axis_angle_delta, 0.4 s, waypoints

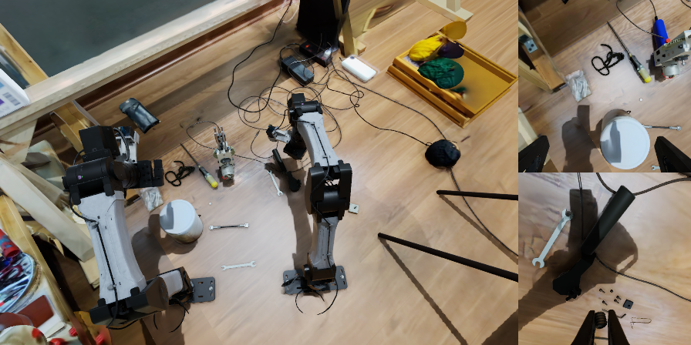R 402 -195 123, 3 -1 -100, 81 -58 3, 13. L 272 255 306, 48 1 -88, 1 -100 -1, 95. Camera -88 -34 954, 46 -3 -89, -8 -100 -1

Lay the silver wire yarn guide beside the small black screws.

right position: 5.4 -5.8 -7.3; rotation: 0.09 0.25 -0.97 9.1; gripper: 1.0
left position: 0.0 0.0 0.0
